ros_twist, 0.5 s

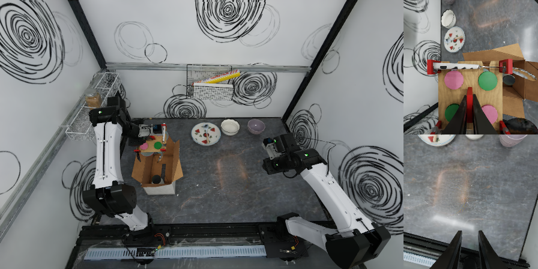R 236 -240 210, 40 10 -91, 26 -97 1, 29. L 321 286 311, 36 -42 -83, -92 -4 -38, 8. Camera -138 82 884, 64 -3 -77, -2 -100 2

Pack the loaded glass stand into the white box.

right_twist: {linear: {x: 0.000, y: 0.000, z: 0.000}, angular: {x: 0.00, y: 0.00, z: 0.00}}
right_gripper: {position: 0.030}
left_twist: {linear: {x: 0.019, y: -0.004, z: -0.089}, angular: {x: -0.02, y: 0.30, z: 0.00}}
left_gripper: {position: 0.000}
